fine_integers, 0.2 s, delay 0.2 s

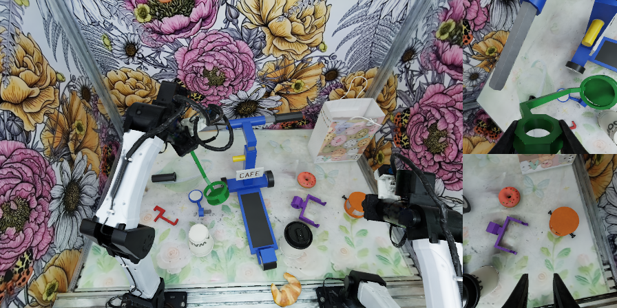R 202 -344 238, 57 -10 -82, -17 -98 0, 26. L 381 182 334, 51 -18 -84, -76 -56 -33, 43. Camera -109 72 860, 64 -2 -77, -3 -100 0
20246,-34429,23784,29360,-2572,9378,2642,38064,18213,33392,-25646,14236,-8474,4295

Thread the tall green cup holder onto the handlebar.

20246,-34429,23784,29362,-2592,9380,2676,41346,22969,32165,-21254,17205,-6649,2984
